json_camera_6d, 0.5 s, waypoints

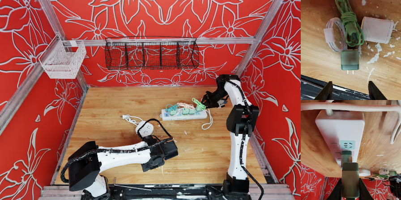R 327 41 966, -52 56 65, 6 78 -62, 25. L 2 318 775, -7 49 87, 94 -27 22, 56. Camera 880, -1 -65 -76
{"right": {"position": [0.327, 0.041, 0.966], "rotation": [0.854, 0.282, 0.438, 0.064, 0.778, -0.624], "gripper": 0.025}, "left": {"position": [0.002, 0.318, 0.775], "rotation": [-0.339, -0.829, 0.445, 0.938, -0.265, 0.222], "gripper": 0.056}}

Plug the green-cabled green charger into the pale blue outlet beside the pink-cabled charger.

{"right": {"position": [0.337, 0.042, 0.980], "rotation": [0.844, 0.276, 0.460, 0.062, 0.801, -0.595], "gripper": 0.000}, "left": {"position": [0.002, 0.318, 0.775], "rotation": [-0.339, -0.829, 0.445, 0.938, -0.265, 0.222], "gripper": 0.057}}
